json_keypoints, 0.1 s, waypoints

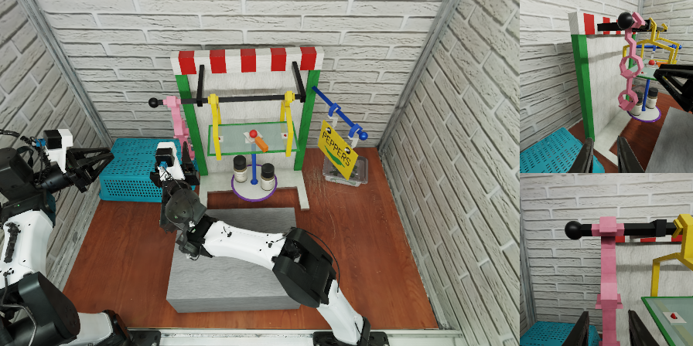R 364 140 397, 96 8 27, 8 -100 0, 35. L 359 320 376, 64 -76 -2, -76 -64 0, 20. Camera -115 -57 903, 62 0 -78, 0 -100 1
{"right": {"points": [249.2, 131.1, 365.2, 362.1, 167.8, 397.5, 366.6, 112.9, 397.3]}, "left": {"points": [281.2, 411.6, 378.6, 343.1, 306.8, 376.4, 374.0, 332.9, 376.3]}}

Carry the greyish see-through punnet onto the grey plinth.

{"right": {"points": [235.1, 104.6, 364.1, 349.1, 140.5, 390.0, 353.1, 93.1, 394.4]}, "left": {"points": [282.0, 411.7, 379.2, 344.1, 307.1, 377.0, 374.9, 333.1, 376.9]}}
